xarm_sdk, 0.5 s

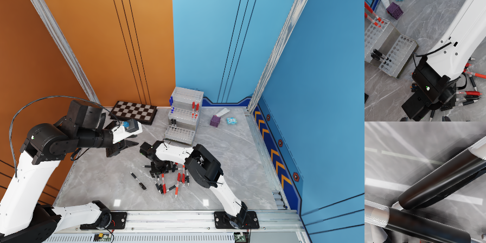R 230 56 14, -1 0 -100, 19 -98 0, 27. L 189 114 404, 39 -63 -68, -92 -25 -29, 28. Camera -126 -55 878, 65 0 -76, 0 -100 0
right.set_servo_cartesian([229.9, 55.9, 13.5, -180.0, 0.6, 11.1])
right.set_gripper_position(236)
left.set_servo_cartesian([188.9, 113.8, 404.3, -156.7, -42.7, -90.8])
left.set_gripper_position(248)

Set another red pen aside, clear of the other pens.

right.set_servo_cartesian([228.9, 54.9, 10.6, -179.7, 1.1, 10.6])
right.set_gripper_position(23)
left.set_servo_cartesian([189.0, 113.9, 404.1, -156.8, -42.7, -90.8])
left.set_gripper_position(251)
